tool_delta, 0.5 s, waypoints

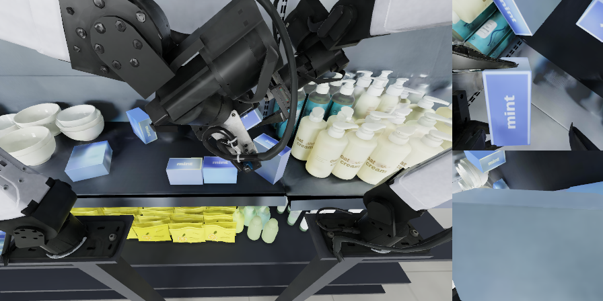R 46 196 365, -80 60 -8, 56 70 -44, 84. L 10 184 325, 29 54 79, -80 58 -11, 71. Camera 404, 1 66 75, 100 -1 0

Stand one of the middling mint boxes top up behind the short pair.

R500500500500501499495 L499484497504497501501
